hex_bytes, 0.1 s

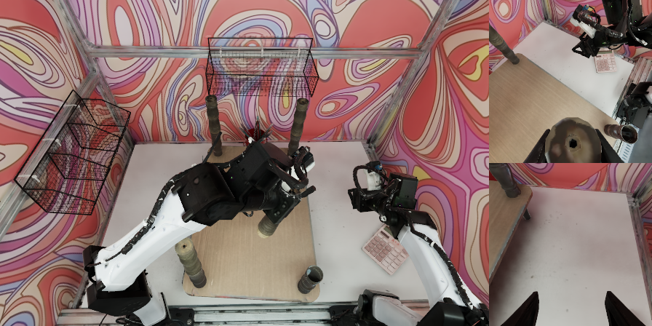R 383 702 453, -8 64 76, 99 -1 11, 65. L 105 487 305, 62 66 42, 57 -1 -82, 39. Camera 894, 0 78 63, 100 -1 0

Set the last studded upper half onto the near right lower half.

800800800800800800449800800800800800800A22
